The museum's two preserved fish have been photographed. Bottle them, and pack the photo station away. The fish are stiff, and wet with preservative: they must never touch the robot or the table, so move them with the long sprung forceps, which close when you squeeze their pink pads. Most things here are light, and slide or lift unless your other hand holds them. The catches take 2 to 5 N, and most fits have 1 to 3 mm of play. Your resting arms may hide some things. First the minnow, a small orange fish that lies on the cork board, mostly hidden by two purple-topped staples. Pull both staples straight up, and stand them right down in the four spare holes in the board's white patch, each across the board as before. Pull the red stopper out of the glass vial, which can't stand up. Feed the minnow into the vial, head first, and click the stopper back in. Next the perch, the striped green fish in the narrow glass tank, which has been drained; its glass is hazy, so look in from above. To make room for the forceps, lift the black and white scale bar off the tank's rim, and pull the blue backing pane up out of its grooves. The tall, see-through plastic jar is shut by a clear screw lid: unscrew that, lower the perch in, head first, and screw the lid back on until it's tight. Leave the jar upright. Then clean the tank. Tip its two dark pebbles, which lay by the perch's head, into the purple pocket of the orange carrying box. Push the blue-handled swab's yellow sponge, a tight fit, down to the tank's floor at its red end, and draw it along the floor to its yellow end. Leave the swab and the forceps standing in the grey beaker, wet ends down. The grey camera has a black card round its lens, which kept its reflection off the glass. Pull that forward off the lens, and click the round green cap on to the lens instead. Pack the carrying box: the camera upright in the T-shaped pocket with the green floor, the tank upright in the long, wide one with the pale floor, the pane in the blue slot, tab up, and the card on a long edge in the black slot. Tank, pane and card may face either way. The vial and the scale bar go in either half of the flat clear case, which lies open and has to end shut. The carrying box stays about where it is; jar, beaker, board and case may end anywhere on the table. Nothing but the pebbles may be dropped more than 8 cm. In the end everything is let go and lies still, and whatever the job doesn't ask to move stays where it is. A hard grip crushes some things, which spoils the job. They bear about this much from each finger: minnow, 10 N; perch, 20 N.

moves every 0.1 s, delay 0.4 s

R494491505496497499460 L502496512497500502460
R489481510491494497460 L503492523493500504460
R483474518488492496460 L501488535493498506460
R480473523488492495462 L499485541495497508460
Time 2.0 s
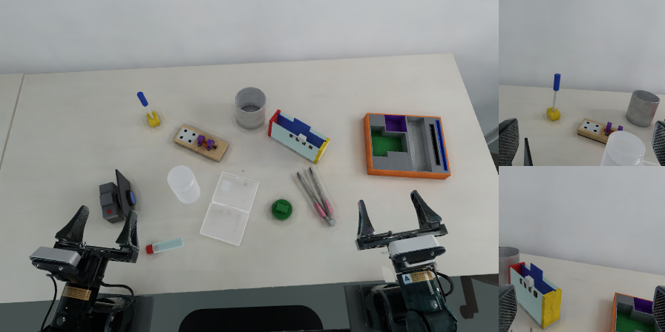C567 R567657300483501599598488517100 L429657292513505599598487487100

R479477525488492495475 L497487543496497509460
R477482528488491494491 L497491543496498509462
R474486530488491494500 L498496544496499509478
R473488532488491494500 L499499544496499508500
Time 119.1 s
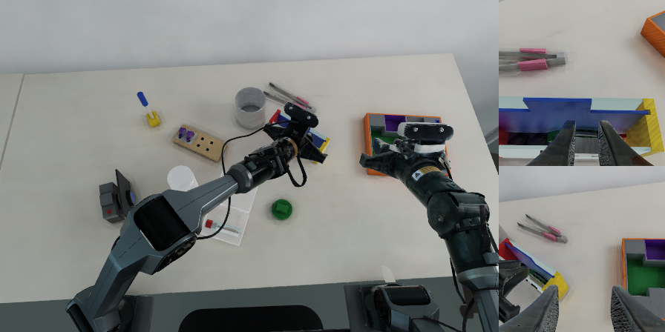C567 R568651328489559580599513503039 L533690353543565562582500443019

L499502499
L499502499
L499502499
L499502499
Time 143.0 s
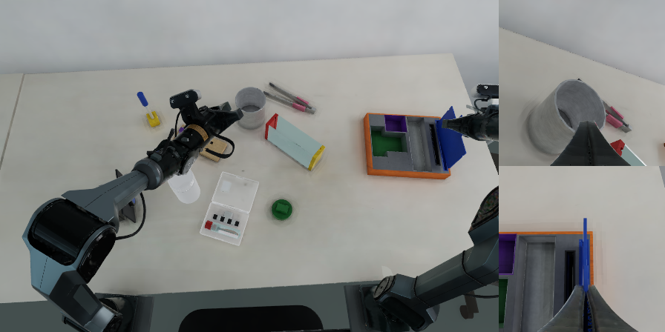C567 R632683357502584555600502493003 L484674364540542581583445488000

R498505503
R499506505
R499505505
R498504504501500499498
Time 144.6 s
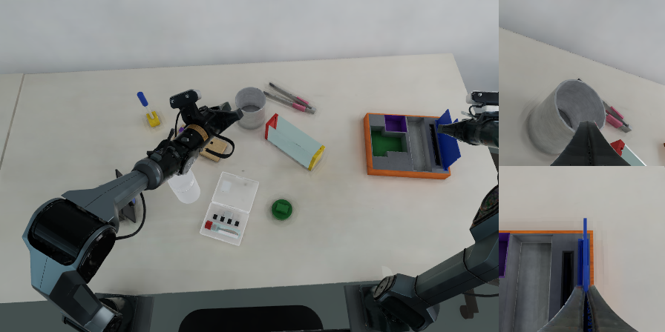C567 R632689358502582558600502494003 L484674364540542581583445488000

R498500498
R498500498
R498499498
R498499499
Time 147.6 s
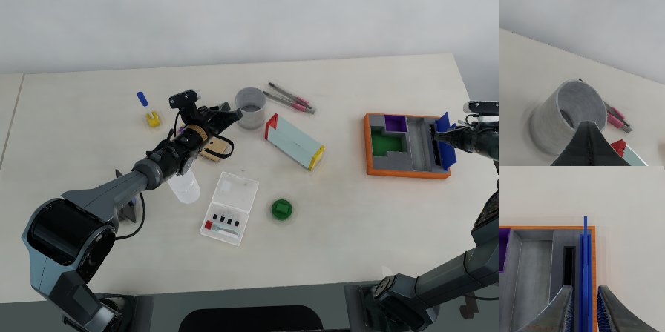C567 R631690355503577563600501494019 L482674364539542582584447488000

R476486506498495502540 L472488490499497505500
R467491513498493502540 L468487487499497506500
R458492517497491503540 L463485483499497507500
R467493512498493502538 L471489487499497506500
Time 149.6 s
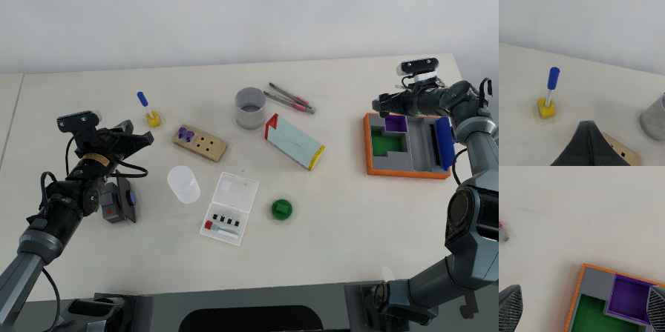C567 R585675369483581556598506521091 L432654338508548587597476504000

R467503500496495499500 L485505471497499505500
R464503499496495499500 L486507466497500506500
R458503499496494499500 L485509459497501507500
R467504498496496499500 L489508469497501505500
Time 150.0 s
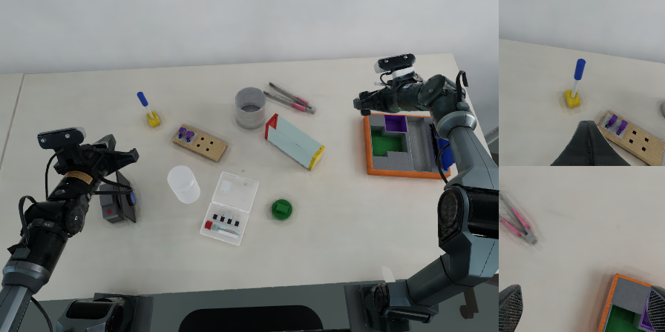C567 R573675370479582553596507527091 L424654329502549587599485506000

R468504497496496499500 L495510470498502504500
R465503496497495499500 L499511468499503505500
R460503496497495499500 L500513462499504506500
R468503496497496499500 L500511471499504504500
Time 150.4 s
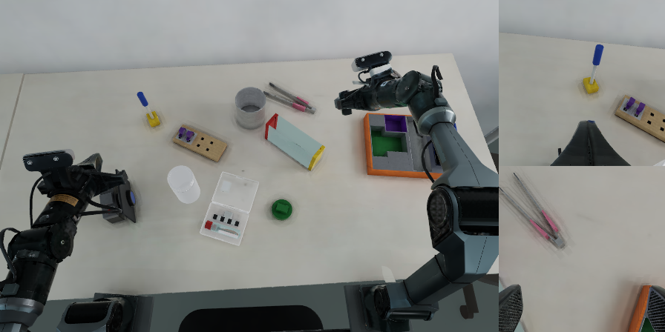C567 R561675371477584550594507533091 L419655318497551586599493507000

R468503494497496498500 L502507484498503502500
R466504492497495498500 L504503494
R461503492497495498500 L504502497
R469503493497496498500 L503501497
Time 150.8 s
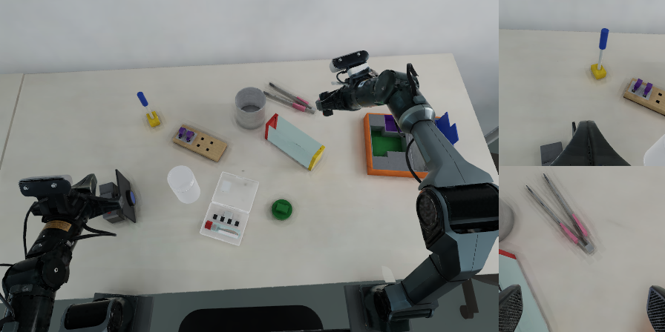C567 R550675370474584547592507538091 L418657308496550587600500505000

R469503491498496498500 L503501497
R467503490498496498500 L503502498
R462503489498496497500 L503501499
R470503491498496498500 L502500499
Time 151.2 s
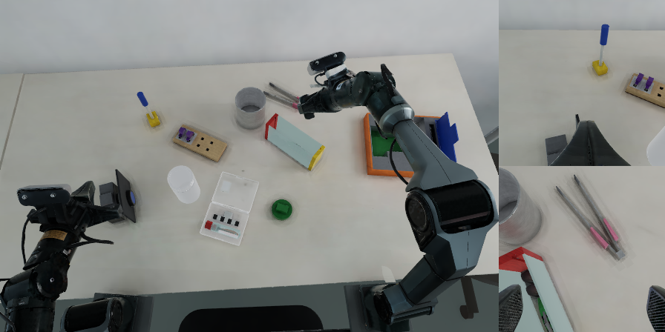C567 R538675368473585545590507543091 L417658305496550587600501504000

R470503489498496498500
R468503487499496498500
R463502485499496498500
R471503488499497498500
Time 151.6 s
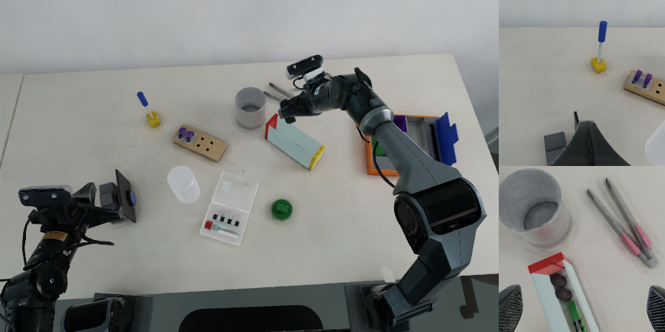C567 R526675365471586543588506547091 L418658305497551586600501503000

R472502487499497498500
R470502485499497497500
R466503483499496497500
R473503486499497497500
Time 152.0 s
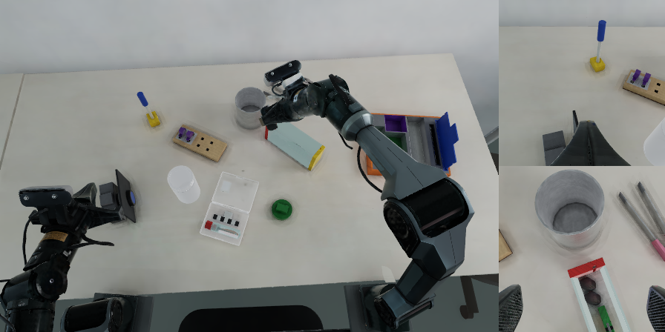C567 R515675361470586541586506551091 L418658305497551586600501503000

R473503484499497498500
R471502482500497498500
R467502480500497498500
R474502484500497498500
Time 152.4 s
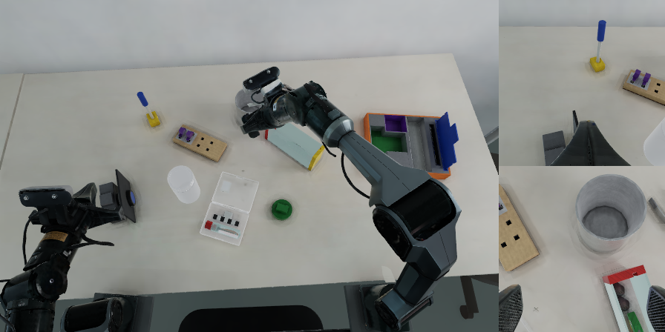C567 R504674356469586540583505555091 L418658305497551586600501503000

R475502482500497498500
R473503480500497498500
R469503477501497498500
R475502481501497498500
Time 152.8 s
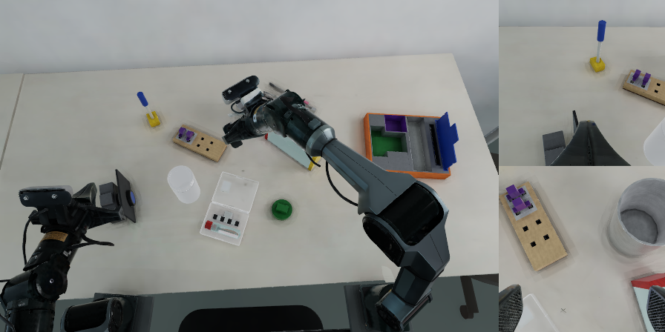C567 R494674350468586539581504558091 L418658305497551586600501503000

R476502480501497498500
R474502479501497498500
R471503476501497498500
R478503480501498498500
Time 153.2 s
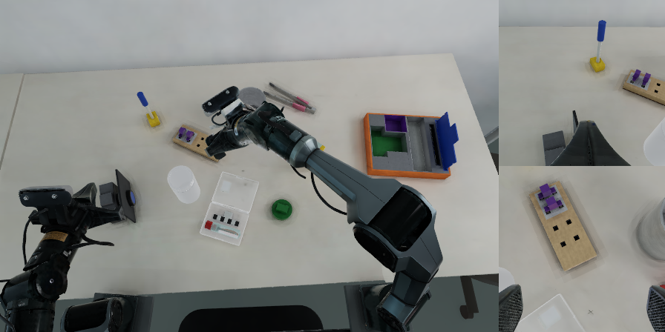C567 R484675343466586538578503562091 L418658305497551586600501503000

R478503479501498498500
R477503477501497499500
R476504477501497499500
R479504479501498499500
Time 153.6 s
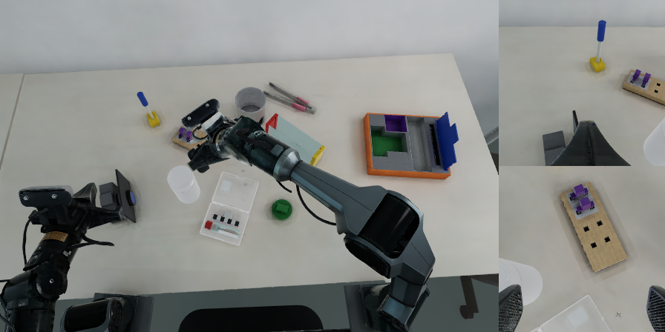C567 R475675336465586538576502565091 L418658305497551586600501503000

R482505483501498499500
R486506487
R488506489502499499500
R490505491
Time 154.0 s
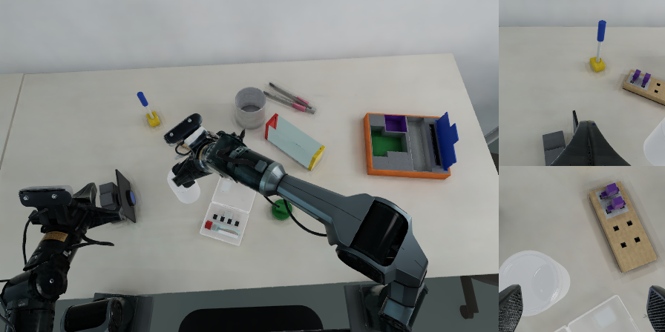C567 R467675328463585537573502568091 L418658305497551586600501503000

R491504493
R492504495
R493503496501499500500
R493503496
